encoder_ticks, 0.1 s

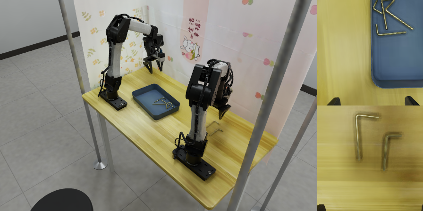R joints 21 83 63 -71 0 20, 222 -226 123, -2 0 -100, 0 -100 0, 93. L joints 4 103 77 -78 32 105, 278 240 127, -16 -55 -82, -98 14 10, 65. Camera -574 -718 890, 52 58 -63, 74 -67 0
2283,2998,2770,1241,2046,2279,93,2095,3217,2923,1160,2415,3238,65

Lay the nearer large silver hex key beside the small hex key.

done
